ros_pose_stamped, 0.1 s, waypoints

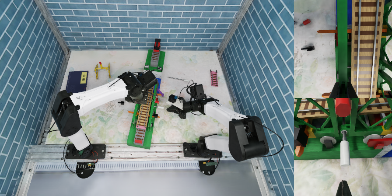R 206 -134 89, 13 78 -61, 98 -20 -4, 0. L 234 36 162, 31 -5 -95, -19 -98 -1, 12. Camera -171 13 890, 49 -3 -87, -1 -100 2
right_pose: {position: {x: 0.2061, y: -0.1342, z: 0.0885}, orientation: {x: -0.701, y: -0.559, z: -0.330, w: 0.295}}
right_gripper: {position: 0.0000}
left_pose: {position: {x: 0.2337, y: 0.0363, z: 0.1621}, orientation: {x: 0.982, y: -0.095, z: 0.160, w: 0.008}}
left_gripper: {position: 0.0115}

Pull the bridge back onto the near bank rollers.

right_pose: {position: {x: 0.2102, y: -0.1292, z: 0.0988}, orientation: {x: -0.685, y: -0.561, z: -0.357, w: 0.299}}
left_gripper: {position: 0.0000}
